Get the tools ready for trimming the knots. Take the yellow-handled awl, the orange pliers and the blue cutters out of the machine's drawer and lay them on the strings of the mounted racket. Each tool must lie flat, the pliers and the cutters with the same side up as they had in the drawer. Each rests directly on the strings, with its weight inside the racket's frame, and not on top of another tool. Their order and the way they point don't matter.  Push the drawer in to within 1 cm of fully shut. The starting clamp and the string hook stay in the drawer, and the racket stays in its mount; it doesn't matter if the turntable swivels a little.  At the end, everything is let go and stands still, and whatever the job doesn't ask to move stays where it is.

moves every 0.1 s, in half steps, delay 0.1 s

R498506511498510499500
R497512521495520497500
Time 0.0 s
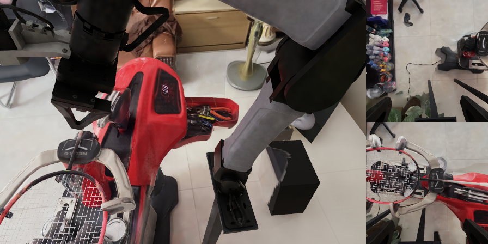C551 R461568313453588497490498600092 L478571178455589497490498599092

R494524543488538494494
R491532560486554493494
R488540579480572492491
R486546590478582495494
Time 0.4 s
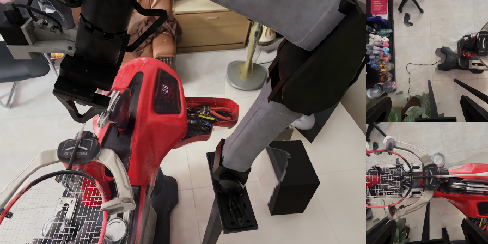C551 R461572320458591501512504599084 L478571178455589497490498599092

R491550601476592495491
R495550604477596497494
R500548607477598497491
R507550607477600499494
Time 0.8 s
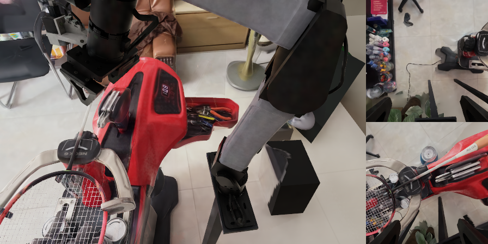C551 R461579334464593507550513585075 L478571178455589497490498599092

R513550610479602499491
R521552608479602499494
R527550609482602500492
R535552607482602500494
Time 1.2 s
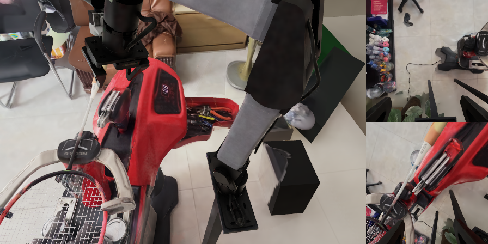C551 R465588352472595512588520543063 L478571178455589497490498599092

R543554605482602500491
R549554604484602500494
R556556600484602500492
R562554598484602500494
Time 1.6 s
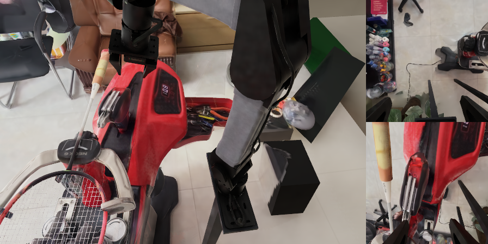C551 R471595365478597514598522499054 L478571178455589497490498599092

R569556595484602500491
R575556591485602499494
R582558586485602499491
R587558580485602499494
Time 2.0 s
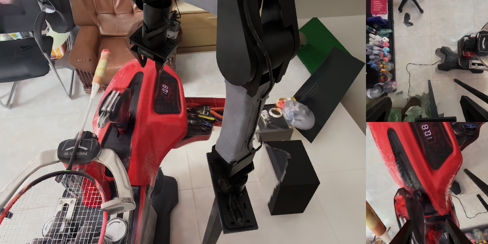C551 R482604382486598514581520445042 L478571178455589497490498599092

R596558576485604499492
R601562571485604499494
R610568567485604497492
R615576563485602495494
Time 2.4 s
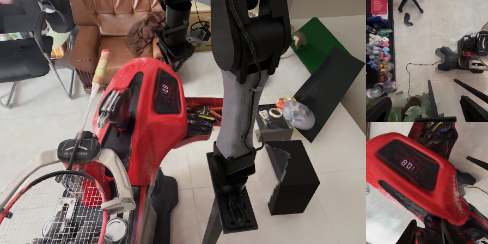C551 R495612393491599513548516414033 L478571178455589497490498599092

R622594558484594491494
R626608555485586489500
R622624548485570487500
R618636540484558485500
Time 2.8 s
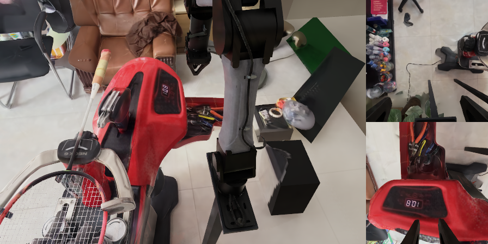C551 R513626404497600508504508400026 L478571178455589497490498599092

R613642533484544483500
R609644528484538483500
R602644525486532483500
R598640531488528484500
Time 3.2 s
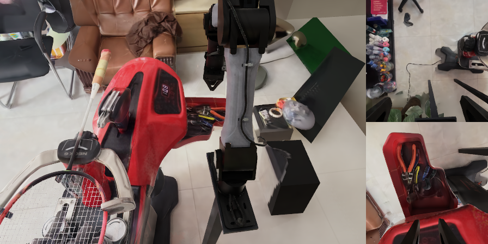C551 R530649408503600497481497402026 L478571178455589497490498599092

R570624535495520487500
R545614533497514488500
R522588524500508490500
R513570520500504492500
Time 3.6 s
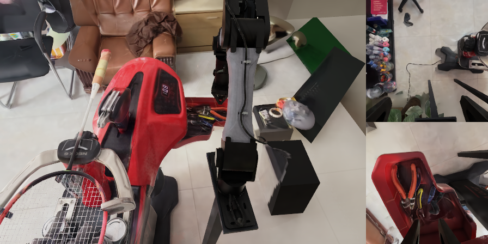C551 R539672413506600492472494404026 L478571178455589497490498599092

R511538512500504492500
R512518507499502494500
R512508499496504493500
R511506495496502493500
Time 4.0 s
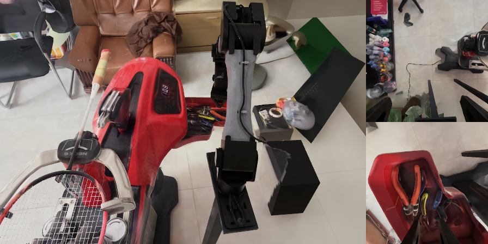C551 R539676416506600495471497404026 L478571178455589497490498599092

R508508492494502493500
R510508489492502494500
R507508488493502496500
R505506486493502497500
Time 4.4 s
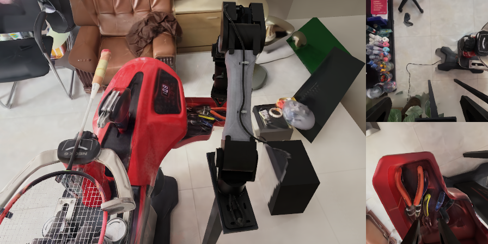C551 R540677416508600495471497404026 L478571178455589497490498599092

R503502485493502497500
R501502485494500499500
R499502488
R500500490
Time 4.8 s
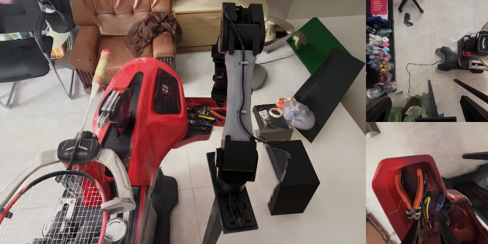C551 R540677416509599494470497405026 L478571178455589497490498599092

R499500494
hold
hold
hold
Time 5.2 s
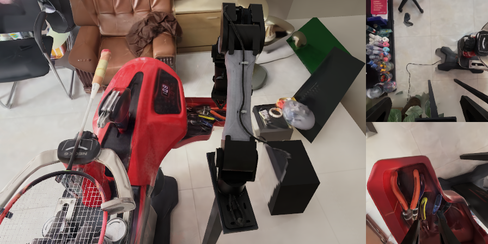C551 R540677414509599492470495405026 L478571178455589497490498599092

hold
R488510494
R477520489
R464538480
R450554471
R451566476
R461566491509502502500
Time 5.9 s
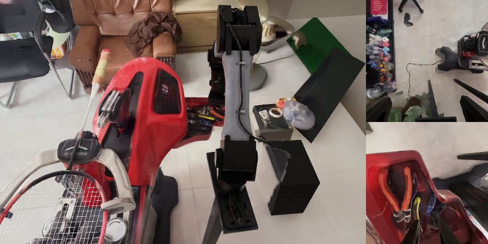C551 R535683410509599488471491405026 L478571178455589497490498599092

R475558508513504501500
R480550513513504501500
R483534514513502501500
R485520514511502502500
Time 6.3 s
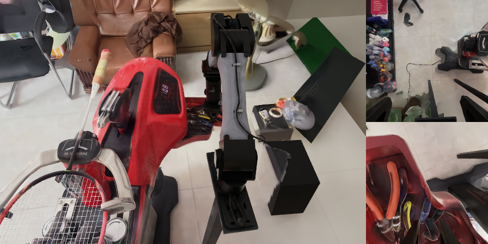C551 R533690409510599489470492405026 L478571178455589497490498599092

R489508515511502502500
R493506512509502502500
R492506510507502503500
R492506508507500503500
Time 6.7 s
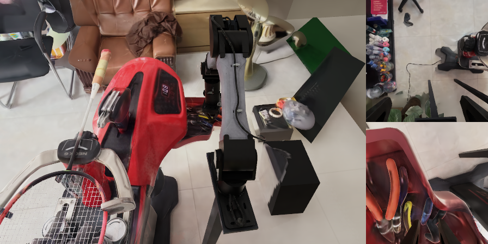C551 R532691410510599491470494405026 L478571178455589497490498599092

R493506504
R492504500
R494502499
R494500501
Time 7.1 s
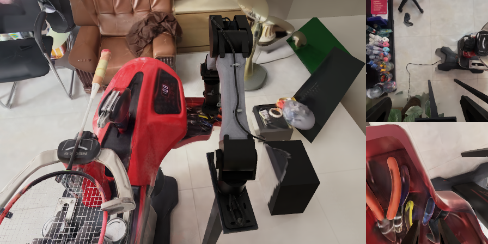C551 R532692410510599493470496405026 L478571178455589497490498599092

R496498501
hold
hold
hold
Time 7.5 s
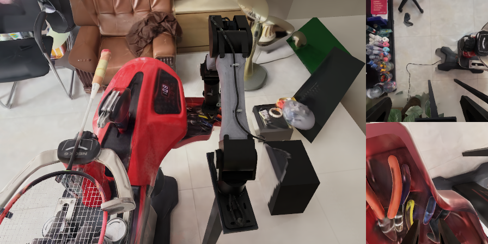C551 R532692410509599494470497405026 L478571178455589497490498599092

hold
hold
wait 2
R496512499502510500500
R491526498502520500500
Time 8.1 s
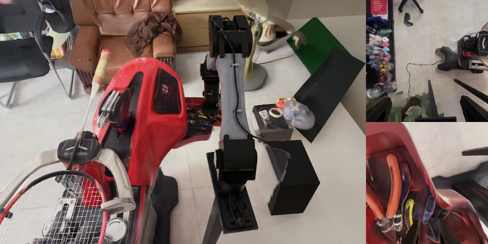C551 R531692410509599493470496405026 L478571178455589497490498599092

R489540498504526499500
R487552497506526501500
R492548502506520501500
R496540507508514500500
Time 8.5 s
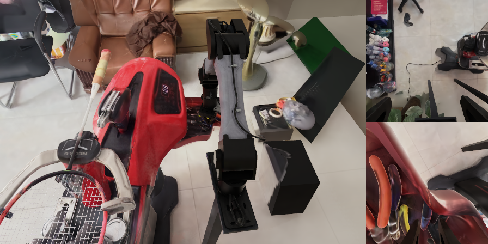C551 R530697409508599493460497408026 L478571178455589497490498599092

R500534508508508500500
R500534508506504501500
R499532506506502499500
R499532504
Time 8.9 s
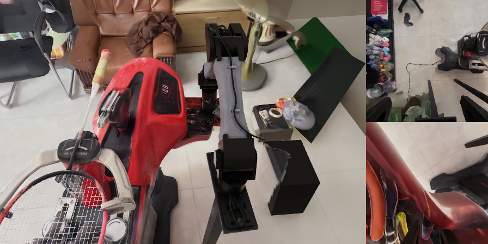C551 R530702409508600496457499410026 L478571178455589497490498599092

R499522506
R500514508
R500510508
R502508508
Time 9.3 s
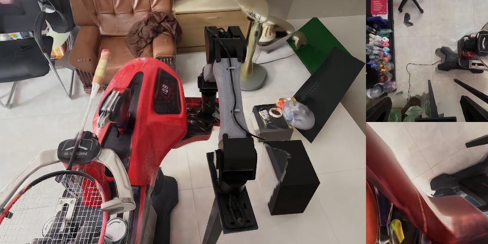C551 R529704409508600496456500410026 L478571178455589497490498599092

R502508508
R501508506
R501506506
R502504508
